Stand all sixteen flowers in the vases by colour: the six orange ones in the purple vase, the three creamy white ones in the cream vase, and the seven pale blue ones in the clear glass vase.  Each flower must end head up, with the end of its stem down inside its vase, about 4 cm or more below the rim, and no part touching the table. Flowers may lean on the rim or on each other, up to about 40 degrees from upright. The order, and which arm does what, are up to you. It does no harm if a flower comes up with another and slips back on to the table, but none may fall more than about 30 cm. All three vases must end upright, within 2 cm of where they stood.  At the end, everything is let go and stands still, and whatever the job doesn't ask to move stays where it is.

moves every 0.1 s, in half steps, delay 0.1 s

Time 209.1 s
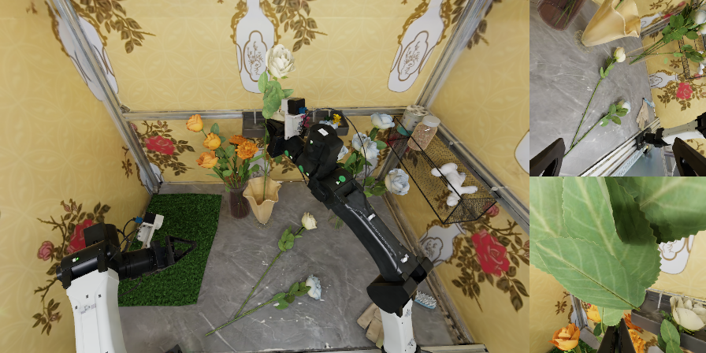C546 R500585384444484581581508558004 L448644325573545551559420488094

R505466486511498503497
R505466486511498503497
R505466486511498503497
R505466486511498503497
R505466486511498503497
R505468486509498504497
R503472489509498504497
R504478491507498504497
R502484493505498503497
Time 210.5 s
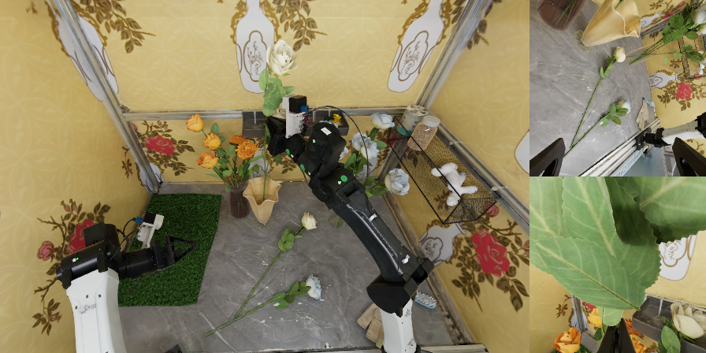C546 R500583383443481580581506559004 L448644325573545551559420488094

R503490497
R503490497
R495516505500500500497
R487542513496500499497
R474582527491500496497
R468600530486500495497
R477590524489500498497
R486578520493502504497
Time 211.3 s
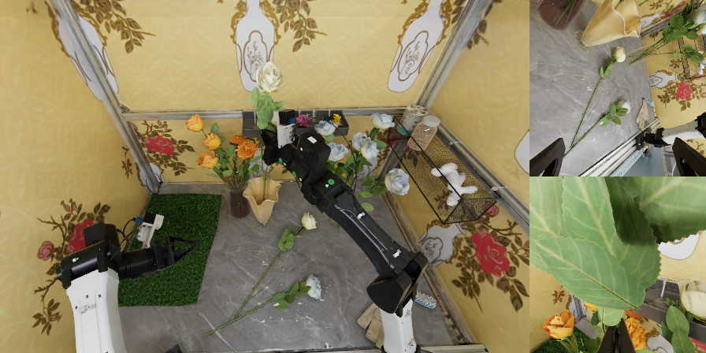C546 R496598388442490581581506558004 L448644325573545551559420488094

R492578518493502504497
R495574514493500506497
R499574513494502508497
R504580516494502508497
R507588519494502508497
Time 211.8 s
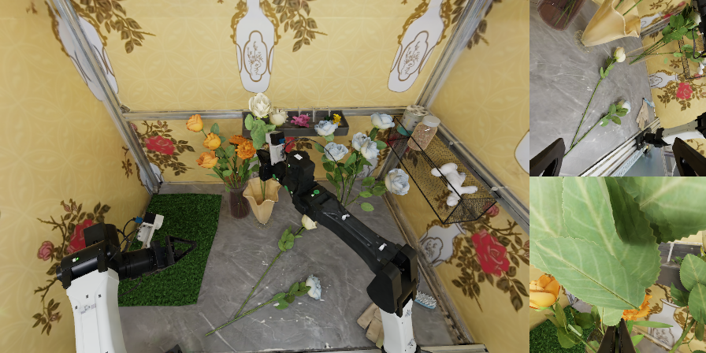C546 R492621393442500582581508558004 L448644325573545551559420488094

R508592523494502508497
R506594523494502508497
R500600525491502506497
R495596522491500504497
R495588520491500504497
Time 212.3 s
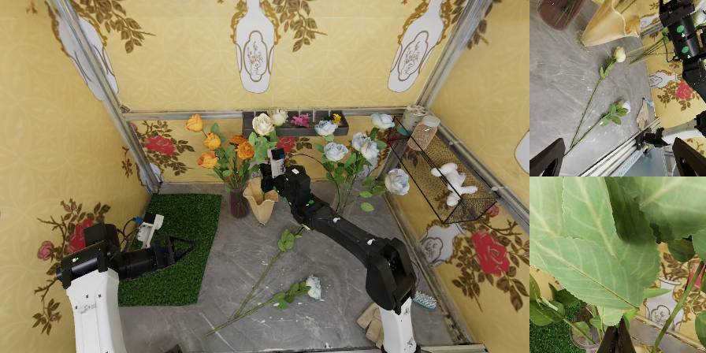C546 R494640397444505583583511555004 L448644325573545551559420488094

R497556511495500503521
R499528506497500505521
R500512502499500506515
R500512500
R500516500
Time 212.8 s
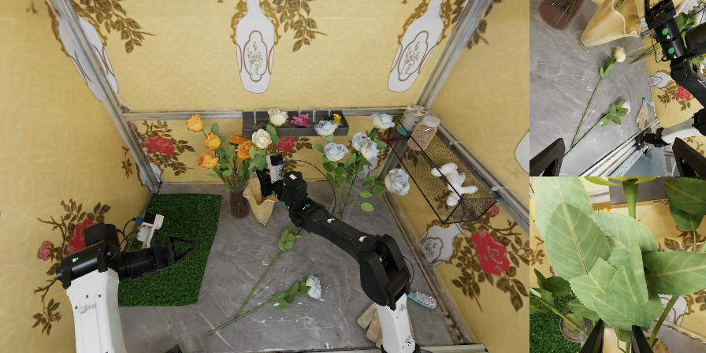C546 R493647398444506583582512555023 L448644325573545551559420488094

R500522500
R517516477
R534512455
R556496425
R572450405502500508500
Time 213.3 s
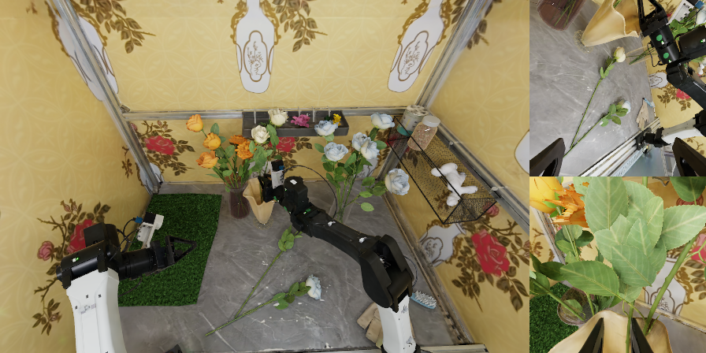C546 R496654395444511582583512555023 L448644325573545551559420488094

R580422390509498510500
R581424386511498512500
R582458377510494506514 L527516502499508513500
R582490371506490501514 L552530502495516524500
R583512365505486497519 L592556505492528545500
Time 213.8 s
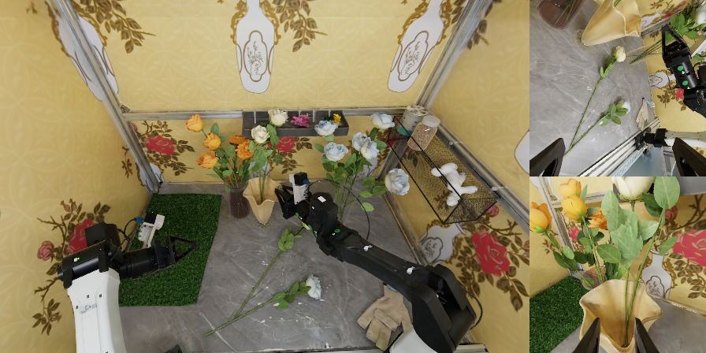C546 R512646372443509582582512556033 L450646325574547549559420487094

R584512360507484494512 L608568511493534563500
R581510357509484494518 L611584527494534576500
R580514355508484492512 L603592545497528581500
R580528355505482488518 L595598570499522581490
R581542357501482485512 L591592587506522577490
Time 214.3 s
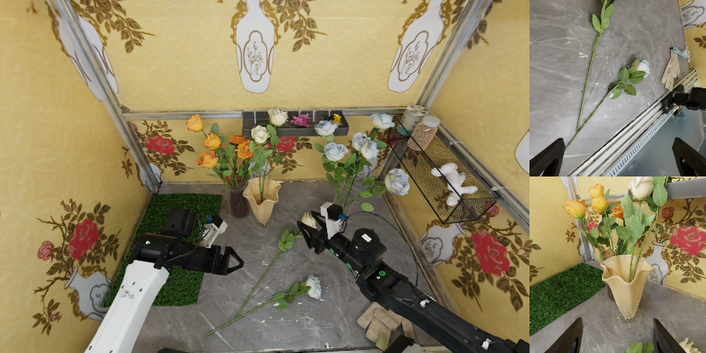C546 R530646344436505577577507563062 L479663321563576515576443469092

R575554360496482484517 L586584603513520569475
R571562361494482483511 L584584607513522563480
R561572378489484482513 L580584610512524559472
R552578391485484481508 L578584609509528555482
R535582415481484480509 L565580591507528554476
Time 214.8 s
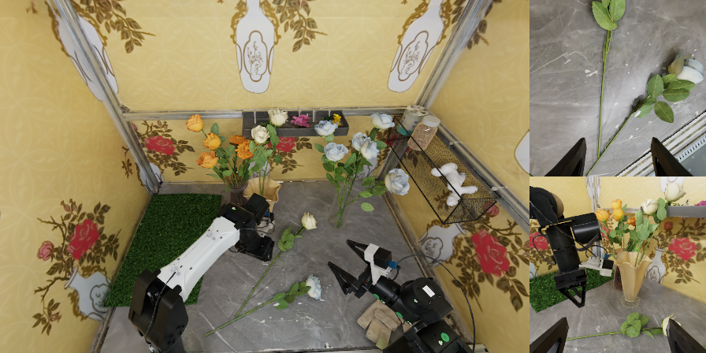C546 R548645316431498573573497569087 L501684338530595501585474454052

R528582427477484481505 L553576574504530550485
R509572453478486487500 L530572546504524540490
R496556468481486490500 L510572526503518530500
R487538479486488495500 L492574508503510522500
R491528488489492497500 L492576508506508515500
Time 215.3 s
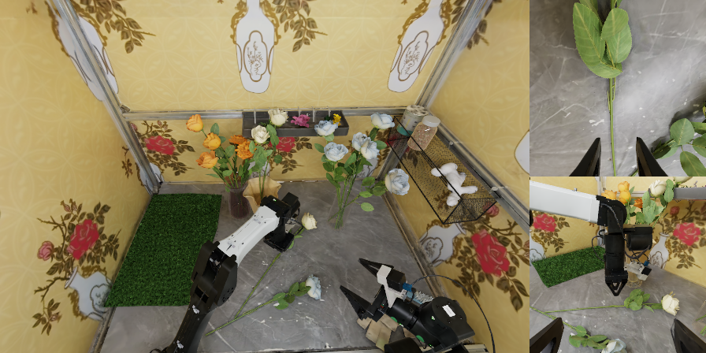C546 R554652307429507570570496571093 L512702350510599497581490443031

R494522491493494498500 L496580507507506511500
R499518494494498499500 L503574514510506508500
R499516494 L508550517512506505500
R499514496 L508528517512506505500
R499514496 L507514513509506504500
